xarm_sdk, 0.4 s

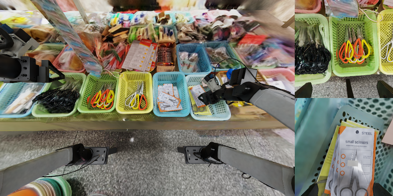R 310 -358 111, 46 11 -88, 40 -91 10, 75. L 277 353 328, 47 -2 -88, -2 -100 2, 92. Camera 54 -11 575, 46 0 -89, -1 -100 -1
right.set_servo_cartesian([309.5, -357.8, 110.8, 173.5, -27.7, 27.0])
right.set_gripper_position(695)
left.set_servo_cartesian([276.8, 352.5, 328.5, 179.0, -27.8, -0.6])
left.set_gripper_position(850)

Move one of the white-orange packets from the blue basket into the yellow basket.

right.set_servo_cartesian([316.3, -282.8, 162.7, 175.9, -27.0, 39.9])
right.set_gripper_position(694)
left.set_servo_cartesian([276.9, 352.5, 328.7, 179.0, -27.9, -0.5])
